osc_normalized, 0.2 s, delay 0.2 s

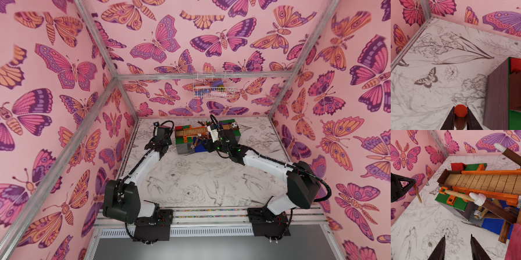R 346 26 212, 57 70 -43, 55 -71 -44, 29. L 391 281 190, 74 25 -63, 33 -94 2, 13. Camera -121 73 886, 64 0 -77, -2 -100 -1

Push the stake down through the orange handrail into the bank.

[0.000, 0.000, 0.000, 0.000, 0.000, 0.000, 0.34, -0.006, -0.118, 0.057, 0.026, -0.114, -0.056, 1.00]
